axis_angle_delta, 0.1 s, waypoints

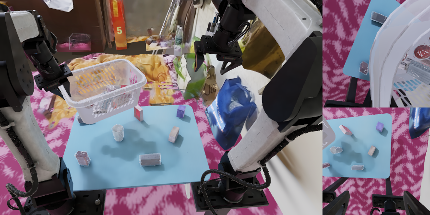R 261 -191 369, 22 10 -97, -4 -99 -11, 79. L 315 268 243, 8 -15 -99, 48 -86 17, 15. Camera -219 15 670, 72 -10 -68, -10 -99 4

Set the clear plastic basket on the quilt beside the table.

right position: -1.3 1.9 -1.5; rotation: 0.31 0.93 -0.21 6.1; gripper: 7.8
left position: -1.2 -5.0 0.2; rotation: -0.02 0.02 -1.00 12.8; gripper: 0.0
